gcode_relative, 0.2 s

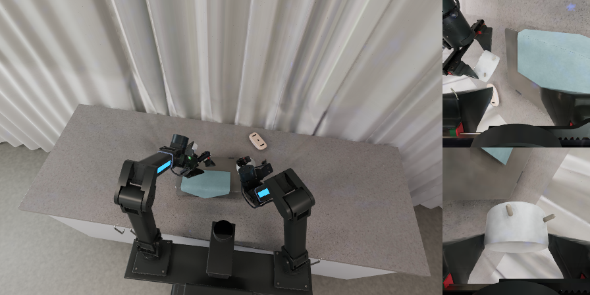R 395 -83 117, 82 2 -58, 50 47 73, 81. L 341 90 171, 21 -66 -72, -22 69 -69, 67. Camera -129 14 1128, 52 3 -86, 9 -100 2

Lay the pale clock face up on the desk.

T1 G91 G1 X3.4 Y17.9 Z9.6 A5.7 B-3.5 C0.4 S39.9
T2 G91 G1 X11.7 Y-5.4 Z6.2 A-5.4 B5.5 C3.0 S83.8
